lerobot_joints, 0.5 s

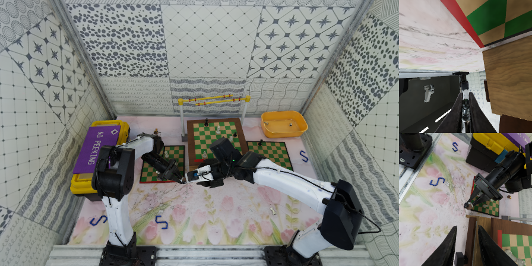R joints 48 91 71 -32 -20 -57, 242 47 186, 12 66 -74, 90 23 36, 35. L joints -10 116 77 -70 50 -56, 277 125 88, -36 -74 -57, 85 -51 12, 9. Camera -99 49 879, 63 -1 -78, 0 -100 1
{"right_j1.pos": 47.6, "right_j2.pos": 91.1, "right_j3.pos": 71.3, "right_j4.pos": -31.6, "right_j5.pos": -20.1, "right_j6.pos": -57.4, "right_grip.pos": 42, "left_j1.pos": -10.4, "left_j2.pos": 116.5, "left_j3.pos": 77.0, "left_j4.pos": -70.3, "left_j5.pos": 50.3, "left_j6.pos": -55.8, "left_grip.pos": 11}

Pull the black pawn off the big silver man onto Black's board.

{"right_j1.pos": 50.0, "right_j2.pos": 94.5, "right_j3.pos": 72.5, "right_j4.pos": -28.8, "right_j5.pos": -17.4, "right_j6.pos": -56.7, "right_grip.pos": 43, "left_j1.pos": -9.2, "left_j2.pos": 117.3, "left_j3.pos": 77.1, "left_j4.pos": -73.0, "left_j5.pos": 54.0, "left_j6.pos": -57.7, "left_grip.pos": 0}
